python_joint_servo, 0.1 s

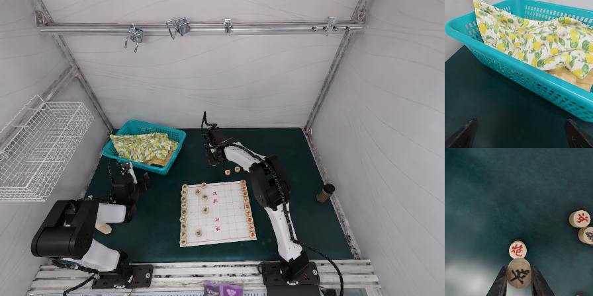R joints 30 130 104 -34 2 6, 486 -27 62, 45 21 -87, 40 -92 -2, 25. L joints -1 89 21 43 -13 -7, 376 330 79, 88 21 -42, 24 -97 1, 93. Camera -127 -52 872, 64 -1 -77, -2 -100 0
right.servo_j([0.517, 2.264, 1.812, -0.597, 0.040, 0.101])
right.gripper.move(0.025)
left.servo_j([-0.022, 1.546, 0.359, 0.744, -0.232, -0.117])
left.gripper.move(0.093)

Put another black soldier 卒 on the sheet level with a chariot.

right.servo_j([0.569, 2.117, 1.629, -0.498, 0.082, 0.167])
right.gripper.move(0.020)
